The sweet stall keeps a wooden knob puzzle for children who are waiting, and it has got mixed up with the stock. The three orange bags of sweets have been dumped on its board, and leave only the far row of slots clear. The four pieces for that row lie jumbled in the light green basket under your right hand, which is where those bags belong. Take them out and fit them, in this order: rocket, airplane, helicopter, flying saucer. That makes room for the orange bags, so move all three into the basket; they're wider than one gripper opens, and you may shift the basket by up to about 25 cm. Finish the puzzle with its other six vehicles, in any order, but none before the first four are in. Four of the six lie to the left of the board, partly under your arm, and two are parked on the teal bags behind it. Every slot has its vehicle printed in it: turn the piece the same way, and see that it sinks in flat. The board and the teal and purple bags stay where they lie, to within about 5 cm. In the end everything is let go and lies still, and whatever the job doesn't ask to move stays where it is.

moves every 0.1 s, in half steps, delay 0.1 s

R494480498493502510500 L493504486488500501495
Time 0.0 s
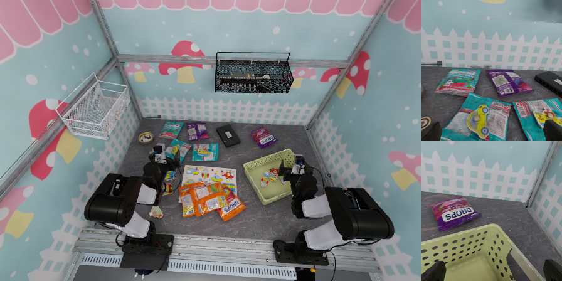C551 R600676368519513597597481484094 L450672379515508599598489486094

R488460495487504521500 L489510475476500499495
R473474489471514548486 L482512459462500498491
R459514484450522571486 L477528451450498499494
R452580473423534588482 L477552449438498499491
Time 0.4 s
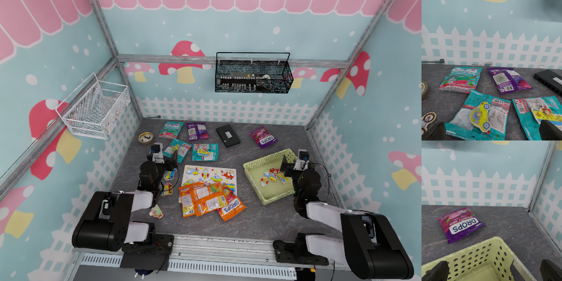C551 R597665368517514597598494483084 L448669375514514598599489487085

R458616458407544593489 L479564447432500500494
R461618446407560591484 L479568443428500498491
R462606438409570587489 L480564437430500498494
R460596432412582577483 L482556433432498498491
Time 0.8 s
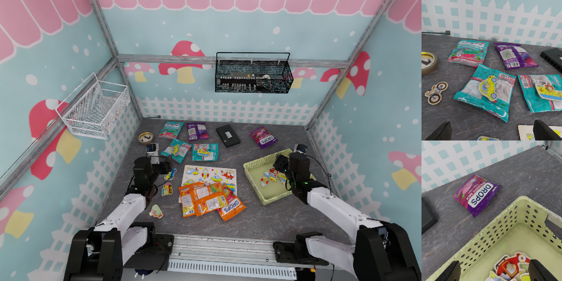C551 R587673368515555582590528465063 L444672369512538591599485493074

R462584428414590571489 L482550431434498500494
R460572426417596559484 L480544429436498500491
R458566424417600553489 L478538429438498501494
R454558422418602541484 L480534427440498501491
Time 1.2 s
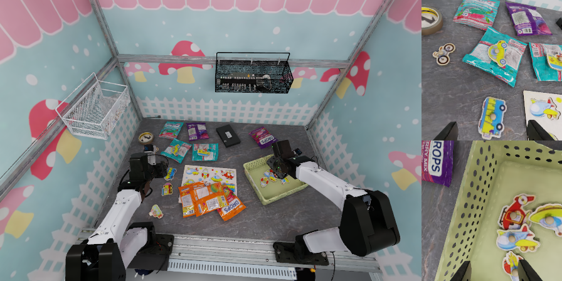C551 R579684364515586548556533424043 L440677361510563577599484501063

R453552420418604533489 L482534427440498501493
R466552428433582518492 L480532425440498501490
R480552431448560509500 L478528425442496501494
R495534438466536502500 L478524425442496503491
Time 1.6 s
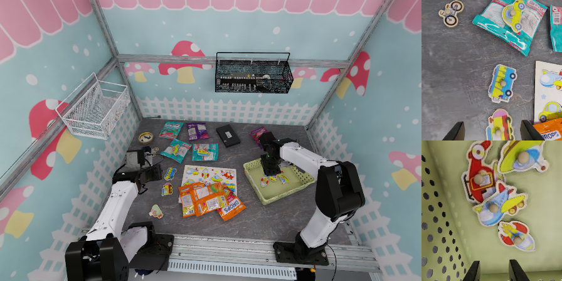C551 R571693361511599512513511401029 L436681352508582557599485508051

R500514456478520499500 L478522425442496505494
R502502468486510497500 L476520425442494505491
R504502470486506497500 L472520425442494507494
R504500472488502495500 L472516425444494507491
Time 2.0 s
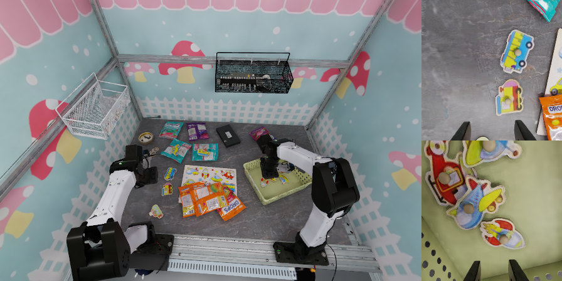C551 R570696357510599505501504400028 L433684343506595530598489515038

R504500472488502495500 L472514425444494507494
R505500476490500495500 L474510431450494507493
R505500484492500496500 L478506437456494506500
R506500492 L485502453468498506500
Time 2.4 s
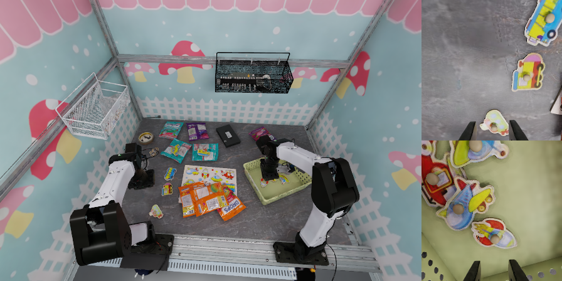C551 R570696355511599501501501400028 L430687336503599510598495520030

R504500496 L490496467480498505500
R502500502 L493494476488500503500
R500500504 L495492482492500502500
R500500506 L495492486492500502500
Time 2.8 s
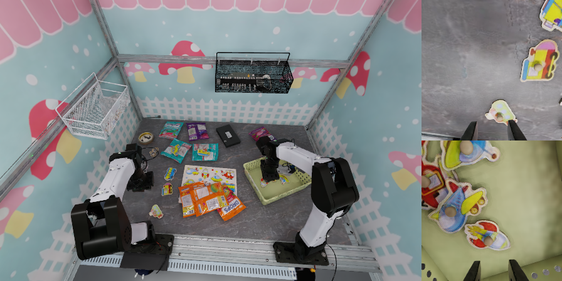C551 R571696353511599498501498400028 L429687333501600502598498521029

R500498506 L495492488494500502500
R500498506 L497494490
R500498504 L498498492
L498500494
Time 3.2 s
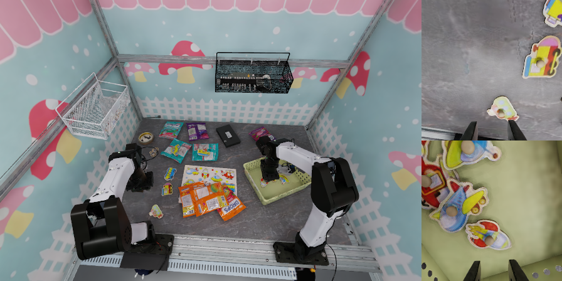C551 R571696354511599498501498400028 L428687332500600500598500521029

hold
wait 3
R502514504496500498500
R502526506492500498500
R502538508486502497500
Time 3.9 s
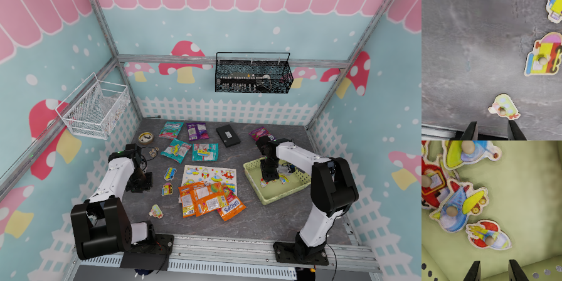C551 R571697354512599498501498400028 L428687331500600499598500521029

R504544506484502497500
R502536504486500497500
R504528498488500499500
R502518496492500498500
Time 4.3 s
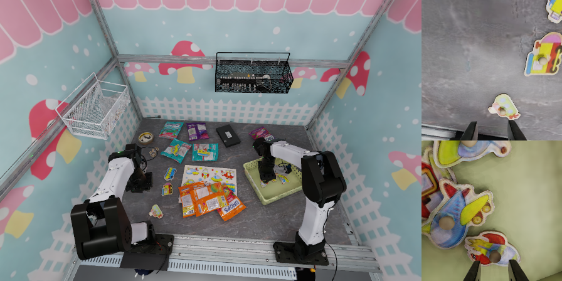C551 R570704355514599491500491400028 L428687331500600499598500521029

R502512494494500500500
R502506494
R502504496
R502502496
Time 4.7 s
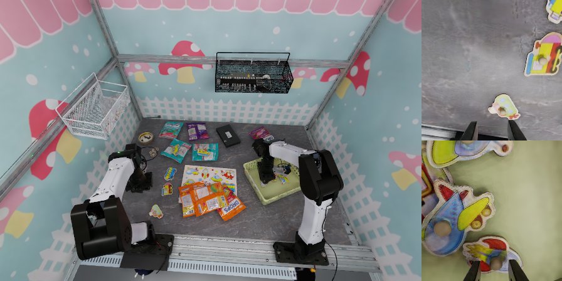C551 R571705355514598489500489401028 L428687331500600499598500521029

R502502496
R502502496
R500502496
R500502496
R498500496
R498500496
R498500496
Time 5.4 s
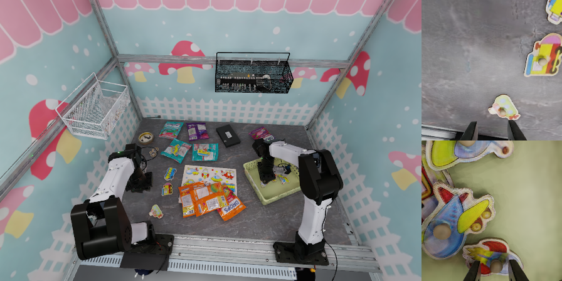C551 R571706355514598488500488401028 L428687332500600499598500521029

hold
hold
hold
hold
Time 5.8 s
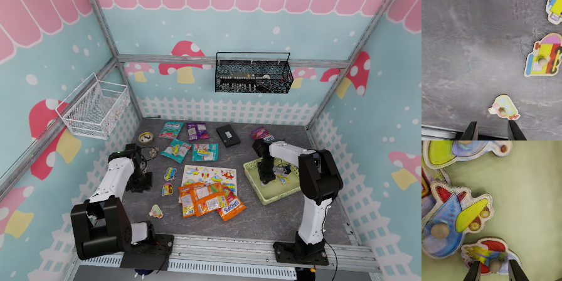C551 R571706355514598488500488401028 L428687332500600499598500521029

hold
R502504498
R502506498498500498500
R502506498
R502506498
R502504498498500498495
R502504498498500500495
R502504498498500500492
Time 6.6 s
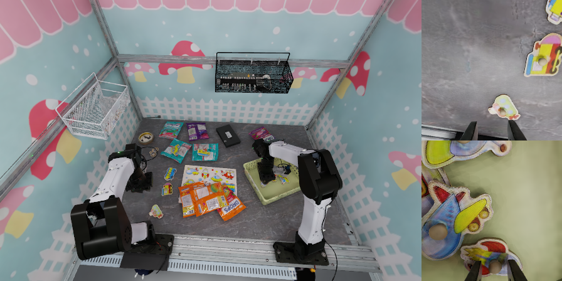C551 R571706355514598487500487401025 L428687332500600499598500521029

R502502498498500500492
R502502496498500500492
R502502498500500500492
R500502500500500500493
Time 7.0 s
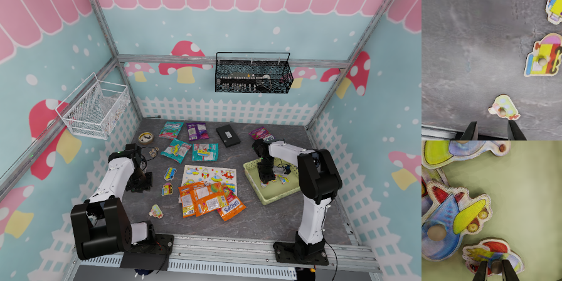C551 R571706354514598486500486401014 L428687332500600499598500521029

R500502500500500500494
R500502502502500500495
R500502502502500500495
R500502502502500500495
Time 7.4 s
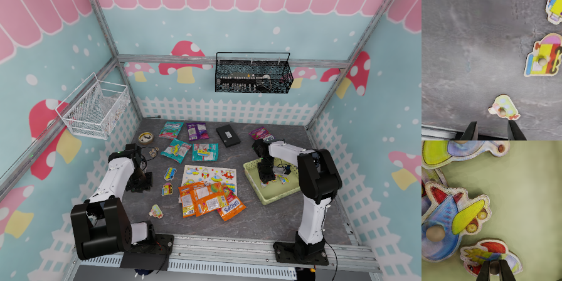C551 R571706354514598486500486401011 L428687332500600499598500521029

R500478500500500500506
R500456500
R500410500
R500370502
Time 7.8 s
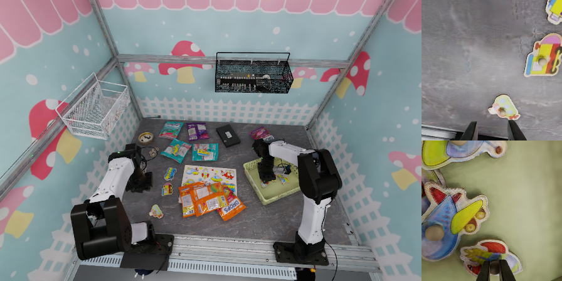C551 R571705354515598485500485401011 L428687332500600500598500521029

R488336503502484504500
R480320495500470508500
R457364486495436512500
R437418480489408517500
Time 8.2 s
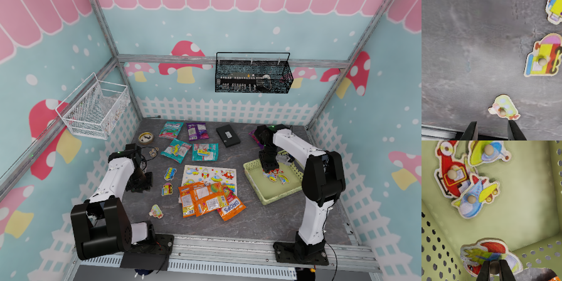C551 R568682360512599491511490401011 L428687332500600500598500521029

R421464476487386519500
R413482487489376523500
R412492503493374522500
R408496509497370524500
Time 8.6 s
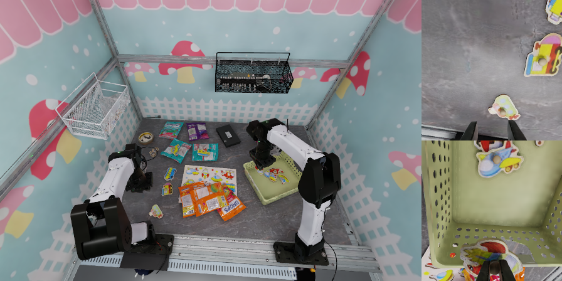C551 R556679358509599491563487424011 L428687332500600500598500521029

R406496511501370524500
R405496515505368526500
R401498522509368526500
R399502526511368525500
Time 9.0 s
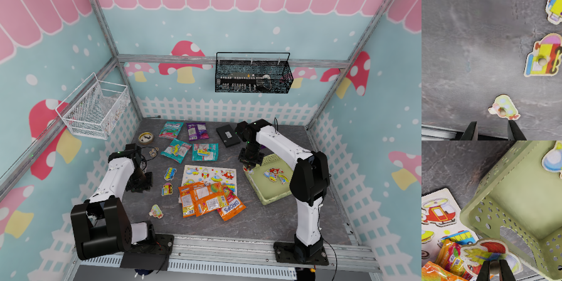C551 R544680359505600492595493469011 L428687332500600500598500521029

R397506526513368523500
R397510526515368523500
R395514524517366523500
R395518526521366523500
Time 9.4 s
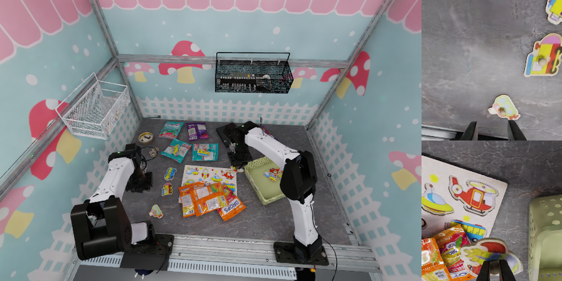C551 R531684361501600495595501531011 L428687332500600500598500521029

R393520526523366523500
R391520528525366523500
R387520528527366523500
R385520528527366523500
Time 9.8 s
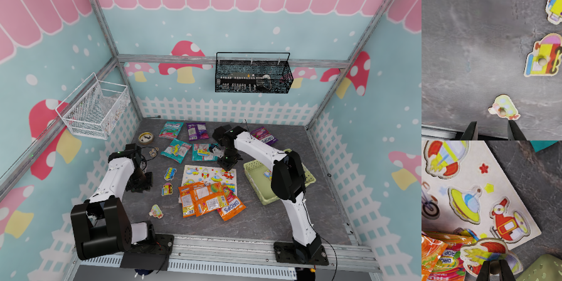C551 R519691363496600499558503582011 L428687332500600500598500521029

R385520526529366520500
R383520527531366518500
R393520522531378516500
R401520520529390516500
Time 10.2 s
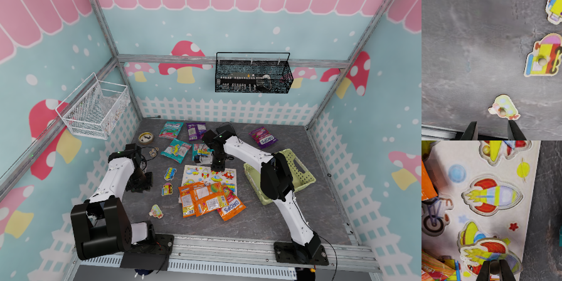C551 R505698366490599504498496600011 L428687332500600500598500521029

R429518514521424515500
R449514511515452513500
R464500508509474514500
R470494504507486512500
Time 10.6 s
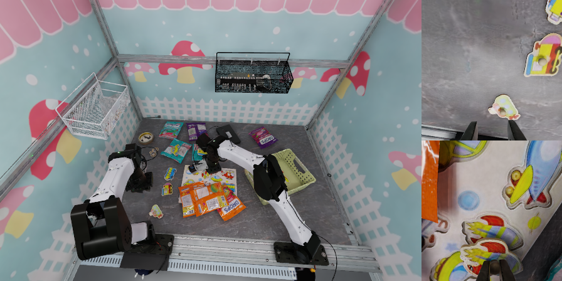C551 R497703368485599508462487592011 L428687332500600500598500521029

R476494499503492510500
R478494497501494510500
R478494495500496508500
R480494495500496508500
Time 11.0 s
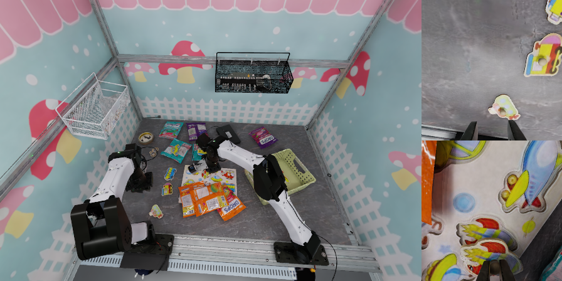C551 R497703369484598508460486590011 L428687332500600500598500521029

R482494495500498508500
R486494495500498506500
R492494496
R496492500
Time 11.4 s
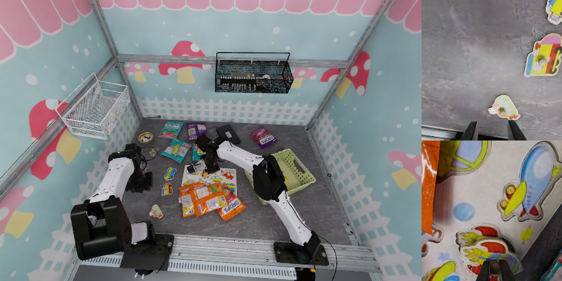C551 R495703368481598508459485590011 L428687332500600500598500521029

R498492500
R500492502
R500492502
R500492502
R500494502
R500492502
R500494502
R500494502
R500494502
R500494502
R496494498
R492494496502502502500
R490492497
R490494497
R494494498
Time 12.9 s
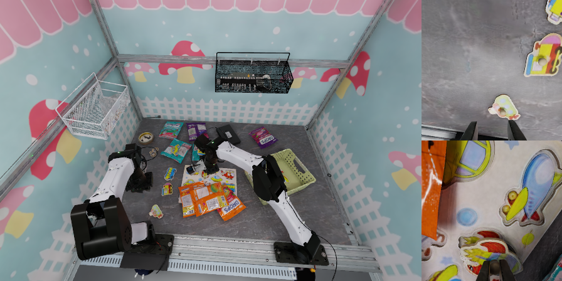C551 R494703367481598507458485590011 L428687332500600500598500521029

R496494500
R498494502
R498494502
R498494502
R498494502
R498494502
R498494502
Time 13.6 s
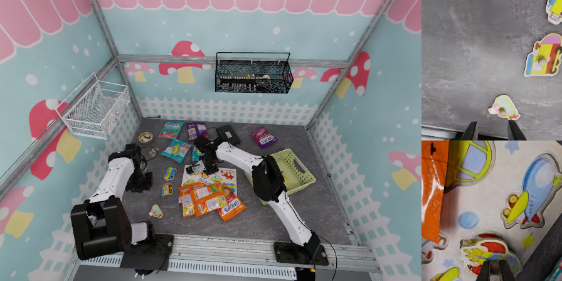C551 R493703366481598507459485590011 L428687332500600500598500521029

R500494502
R500494502
R500494502
hold
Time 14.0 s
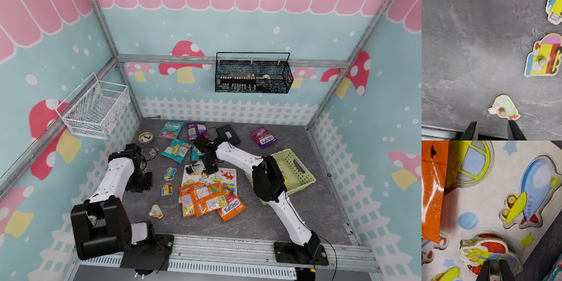C551 R493703366480598508460485590011 L428687332500600500598500521029

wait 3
R502508500
R502512498
R504520498498500498500
R506526496496500496500
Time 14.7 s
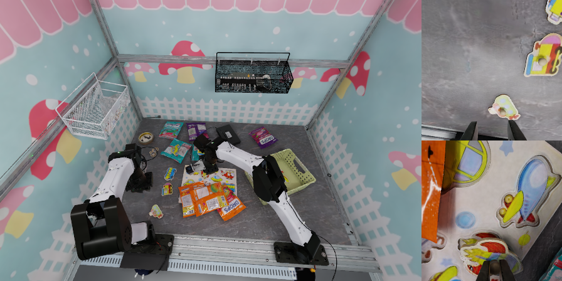C551 R493703367480598509460484590011 L428687332500600500598500521029

R506526496496500496500
R506530496496500494500
R506528494494500494500
R506528494494500494500
R506528496496500494500
R504528496496500496500
R504528496496500496500
R504528496496500496500
R504528496496500496500
R504524496496500496500
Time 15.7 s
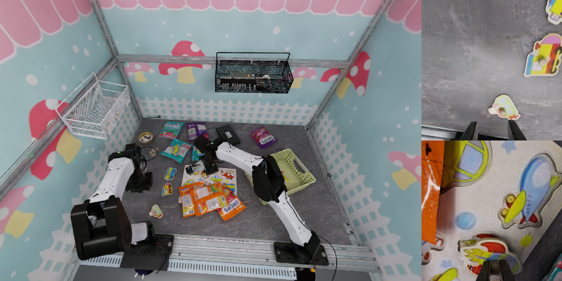C551 R493704367481598508460484590011 L428687332500600500598500521029

R502514496
R502504498
hold
hold
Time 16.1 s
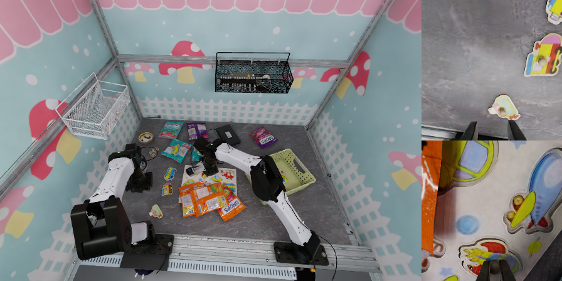C551 R494706366482598507460486590011 L428687332500600500598500521029

R500502498498500500514
R500502498498500500514
R500502498498500500510
R504502496
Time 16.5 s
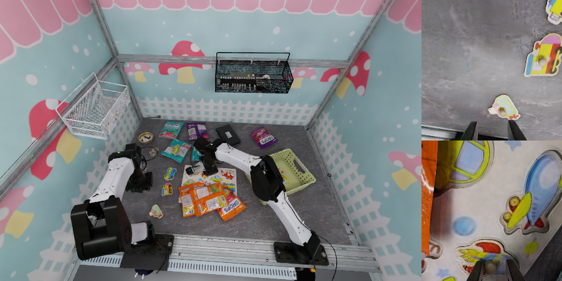C551 R493706367481598508460485590024 L428687332500600500598500521029

R504502496
R504502496
R504478496
R504452496
R502424498
R498400502
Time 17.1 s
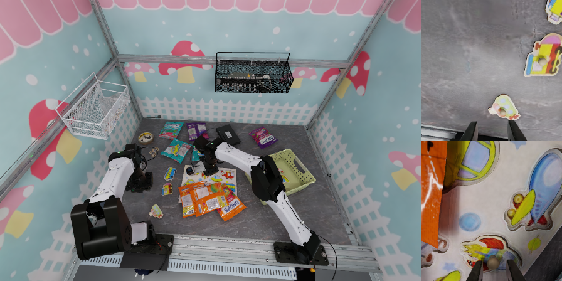C551 R494702366483598506459487590024 L428687332500600500598500521029

R513378509504510504500
R531370512502520502500
R572380532504546504500
R605386552509568510500
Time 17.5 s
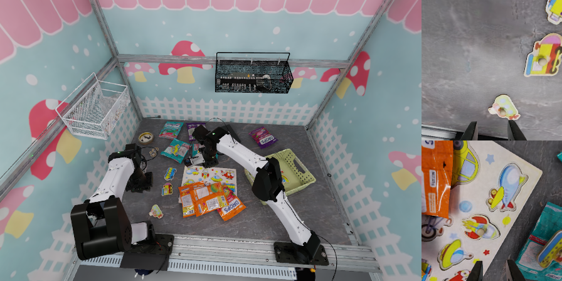C551 R493686368479597510464483592024 L428687332500600499598500521029

R642404562511586511500
R646386572523596521500
R638374568536598530500
R636376562542600534500
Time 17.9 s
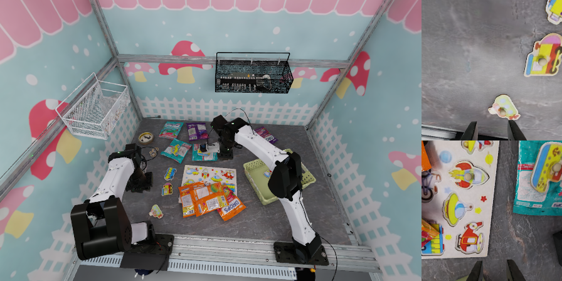C551 R519676375485597517510484598024 L428687332500600499598500521029

R637392542542600536500
R640406536542602538500
R645424520544602540500
R647430510546602539500
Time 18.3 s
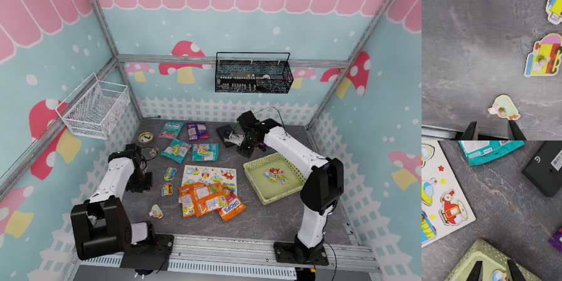C551 R539668375486593533552478583024 L428687332500600499598500521029

R648442496550602541500
R646448488552602543500
R631472483554594541500
R619488485554586539500
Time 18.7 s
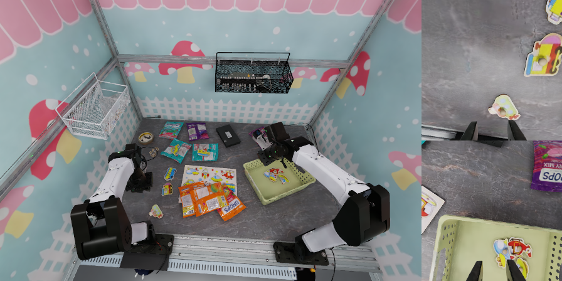C551 R567668366496586551590482539024 L428687332500600499598500521029

R582508501548564531500
R553518519543546524500
R524518535537526514500
R512516539535516508500
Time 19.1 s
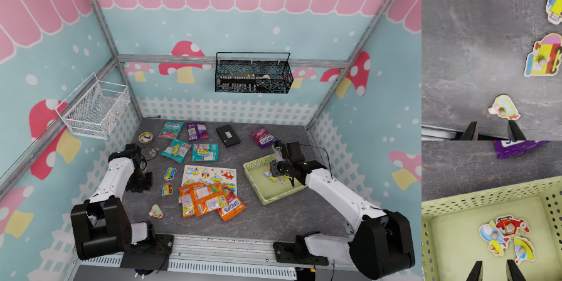C551 R577678360501582558598489514024 L428687332500600499598500521029

R508512542532510506500
R508518540530508502500
R508524538526508503500
R508526536526508501500
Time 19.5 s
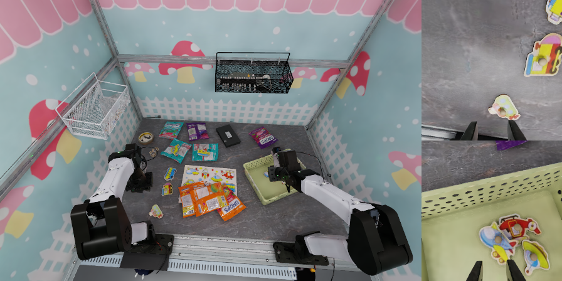C551 R577688361501580560599491511024 L428687332500600499598500521029

R506518538526508501500
R506512538528506500500
R508488538528506500500
R508472538526506501500
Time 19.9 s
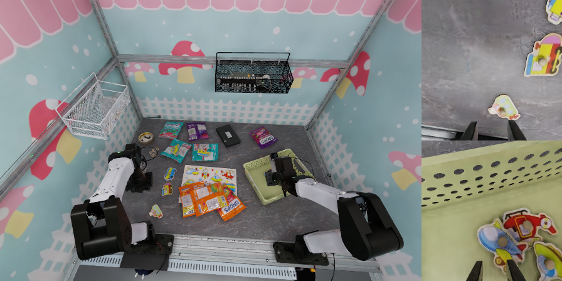C551 R577699361501579561599491510024 L428687332500600499598500521029

R508460538526506501500
R508462534524506501500
R510464528520506499500
R509468526518506499500
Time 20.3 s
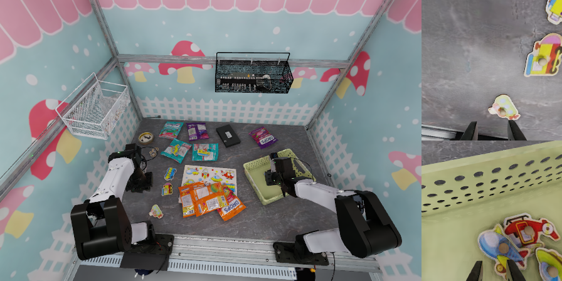C551 R577697363501577564599491509024 L428687332500600499598500521029

R509472520516506499500
R507476516514504499500
R505482510510502499500
R502488504
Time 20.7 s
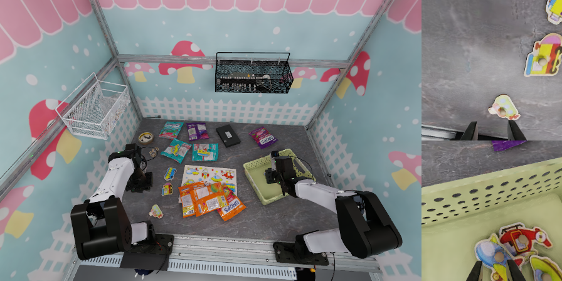C551 R578695365503573568599490507024 L428687331500600499598500521029

R500496500
hold
R500504496
hold
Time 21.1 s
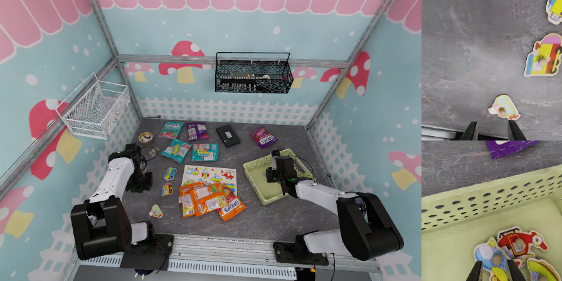C551 R578694365503572570599490506024 L428687331500600499598500521029

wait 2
R504504502
R508508504
R510518505496500498500
R506530508492500498500
R502544506488498497500
R500552506484498497500
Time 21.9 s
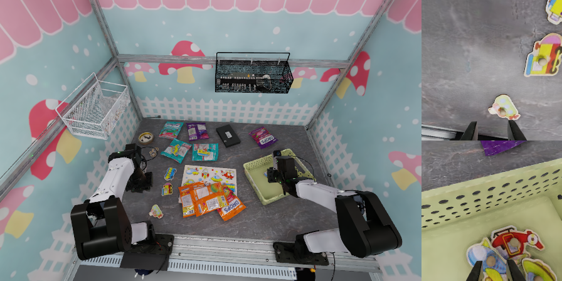C551 R581697365505574567599489504024 L428687331500600499598500521029

R496540508488496499500
R495530512490496501500
R493514516
R491506519
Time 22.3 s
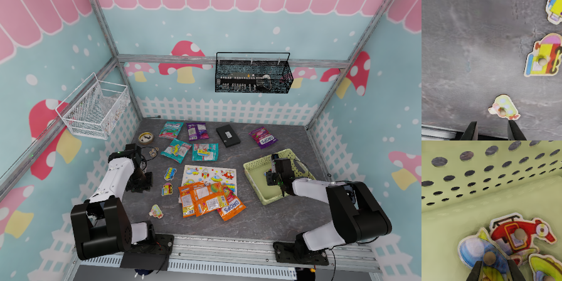C551 R582704364507578562599488505024 L428687331500600499598500521029

R491500517
R491498517
R491500515
R491500515
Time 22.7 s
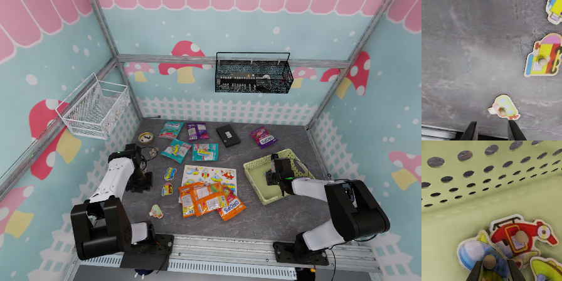C551 R581704365506578562599488505024 L428687331500600499598500521029

R491500513
R493498512
R494498508
R496498504
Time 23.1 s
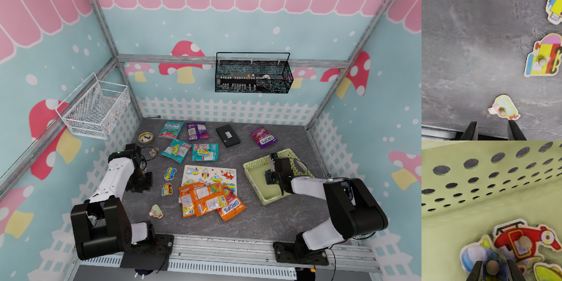C551 R581704366505578562599489506024 L428687331500600499598500521029

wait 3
R500504498498500498500
R502508496496500498500
R502508496
R504508496
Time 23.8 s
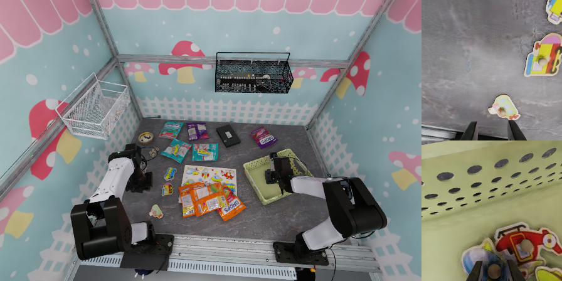C551 R580704367505578562599489507024 L428687331500600499598500521029

R502504496498502498495
R502504496498502498495
R502502496498502498492
R504502498498502498492
